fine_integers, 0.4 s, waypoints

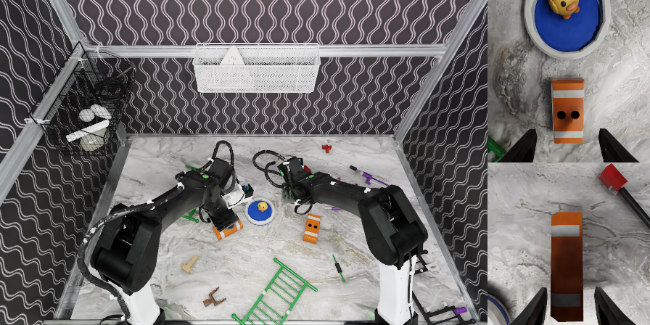R 425 -113 42, 50 -4 -86, -6 -100 2, 47. L 314 117 77, 13 -24 -96, -87 -50 0, 63. Camera -125 56 891, 63 1 -78, 0 -100 -1
42475,-11258,4154,30012,-789,8125,4738,31390,11738,7711,25793,-14924,3537,6322

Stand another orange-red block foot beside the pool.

42965,-10908,3431,30125,-739,8342,4752,31348,11757,7619,25831,-14963,3627,6444
